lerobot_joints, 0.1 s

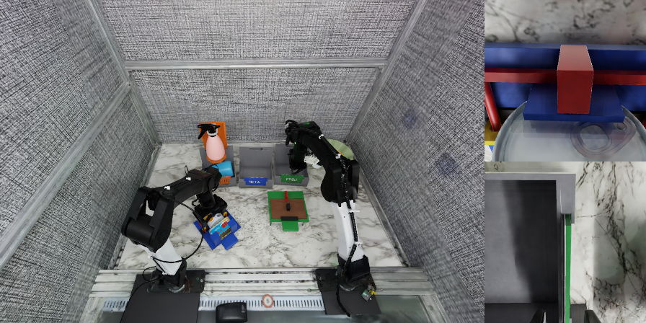R joints 16 135 132 -88 1 111, 434 -181 114, -2 -2 -100, -100 9 1, 25. L joints -21 95 59 -58 10 -60, 230 189 55, -13 -12 -98, 63 -78 1, 82. Camera -156 56 856, 66 1 -75, -1 -100 -2
{"right_j1.pos": 15.7, "right_j2.pos": 135.4, "right_j3.pos": 132.0, "right_j4.pos": -88.3, "right_j5.pos": 0.9, "right_j6.pos": 110.7, "right_grip.pos": 26, "left_j1.pos": -21.2, "left_j2.pos": 94.8, "left_j3.pos": 58.9, "left_j4.pos": -58.3, "left_j5.pos": 9.5, "left_j6.pos": -60.2, "left_grip.pos": 88}

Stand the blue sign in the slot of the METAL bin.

{"right_j1.pos": 15.7, "right_j2.pos": 134.2, "right_j3.pos": 130.9, "right_j4.pos": -87.6, "right_j5.pos": 0.8, "right_j6.pos": 110.2, "right_grip.pos": 27, "left_j1.pos": -21.2, "left_j2.pos": 94.6, "left_j3.pos": 59.4, "left_j4.pos": -59.1, "left_j5.pos": 9.5, "left_j6.pos": -60.3, "left_grip.pos": 44}
